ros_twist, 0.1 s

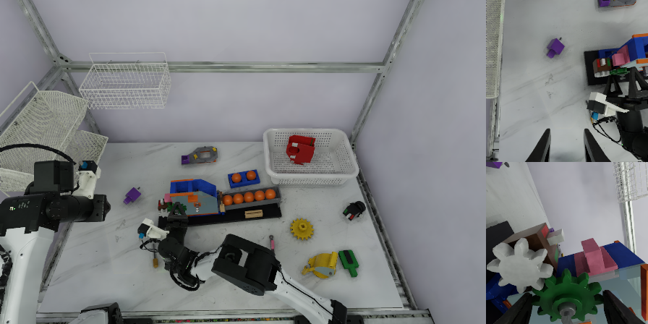R 344 170 89, 99 11 0, 3 -28 96, 68. L 251 326 269, 52 0 -85, 0 -100 1, 31. Camera -120 -41 891, 65 -2 -76, -2 -100 1

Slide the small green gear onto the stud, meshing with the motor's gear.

right_twist: {linear: {x: 0.002, y: -0.007, z: 0.000}, angular: {x: 0.00, y: 0.00, z: 0.00}}
right_gripper: {position: 0.088}
left_twist: {linear: {x: 0.000, y: 0.000, z: 0.000}, angular: {x: 0.00, y: 0.00, z: 0.00}}
left_gripper: {position: 0.031}
